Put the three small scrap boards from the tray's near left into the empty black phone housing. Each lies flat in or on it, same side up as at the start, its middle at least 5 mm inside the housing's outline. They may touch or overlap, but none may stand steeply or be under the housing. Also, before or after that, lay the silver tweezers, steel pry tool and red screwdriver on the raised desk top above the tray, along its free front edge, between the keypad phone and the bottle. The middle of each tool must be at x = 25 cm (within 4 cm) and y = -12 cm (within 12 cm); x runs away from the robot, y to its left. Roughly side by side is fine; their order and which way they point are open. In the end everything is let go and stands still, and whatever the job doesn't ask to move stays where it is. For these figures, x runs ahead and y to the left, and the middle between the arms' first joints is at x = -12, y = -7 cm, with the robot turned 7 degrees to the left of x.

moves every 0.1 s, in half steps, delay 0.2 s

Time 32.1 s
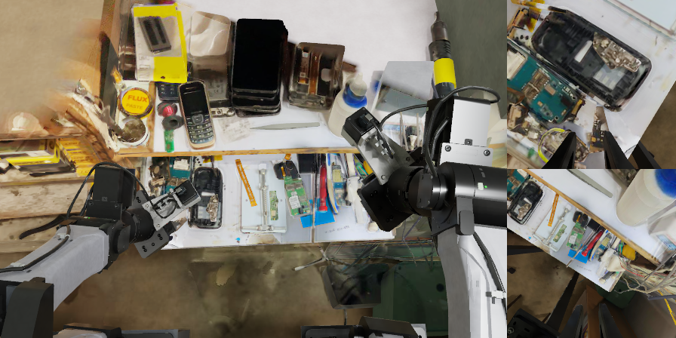C572 R546658296482593532585498553017 L463714295536589528552506415028

R607406436504588504500 L518494496503510486500
R575428443502568502500 L515494491501506486500
R552448455500550502500 L515492491499506486500
R521474470496528502500 L515494489499504486500
R508486479496516500500 L515494489499504486500
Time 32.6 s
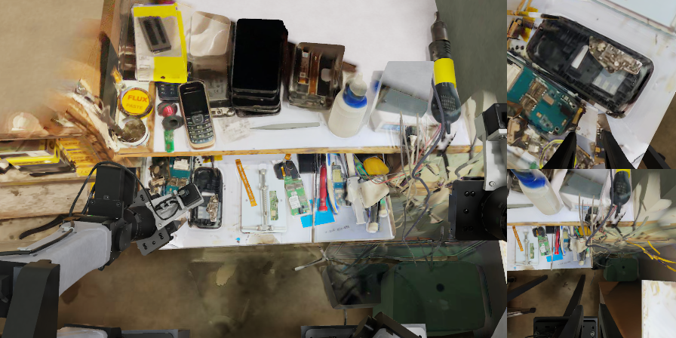C572 R569640288501591542600500498017 L463715296538588529547509412028

R501488484498508498500 L513494489499504486500
R501484486502506496500 L511496491499504490500
R501484488502506496500 L510496495499502492500
R501484490501506494500 L506496497
R501486490501504494500
